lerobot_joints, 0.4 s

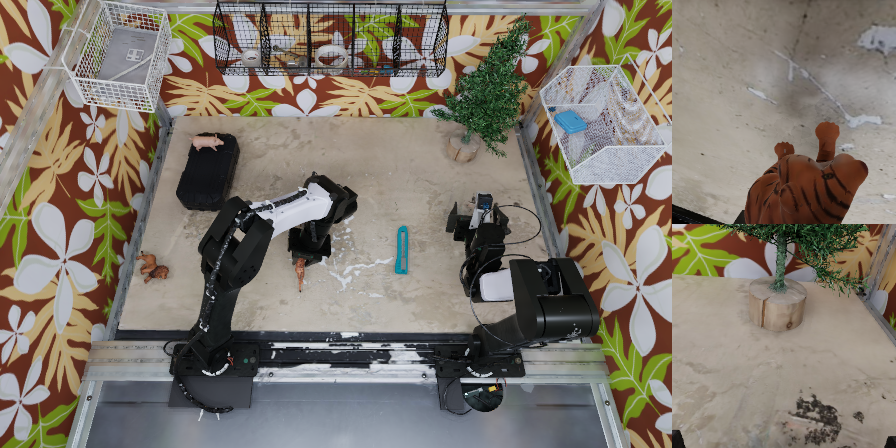R joints 2 85 11 62 12 -3, 355 -325 112, 96 -18 -22, -16 -98 10, 91. L joints -42 118 87 -80 -6 -45, 231 116 56, -19 33 -92, -5 -94 -33, 25. Camera -170 25 980, 48 0 -88, 0 -100 0
{"right_j1.pos": 1.6, "right_j2.pos": 84.8, "right_j3.pos": 10.7, "right_j4.pos": 61.8, "right_j5.pos": 12.4, "right_j6.pos": -3.2, "right_grip.pos": 100, "left_j1.pos": -42.2, "left_j2.pos": 118.0, "left_j3.pos": 87.1, "left_j4.pos": -80.1, "left_j5.pos": -6.4, "left_j6.pos": -44.7, "left_grip.pos": 28}

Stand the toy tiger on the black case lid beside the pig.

{"right_j1.pos": 1.6, "right_j2.pos": 84.8, "right_j3.pos": 10.7, "right_j4.pos": 61.8, "right_j5.pos": 12.4, "right_j6.pos": -3.2, "right_grip.pos": 100, "left_j1.pos": -42.3, "left_j2.pos": 116.7, "left_j3.pos": 88.1, "left_j4.pos": -81.2, "left_j5.pos": -6.5, "left_j6.pos": -44.8, "left_grip.pos": 16}
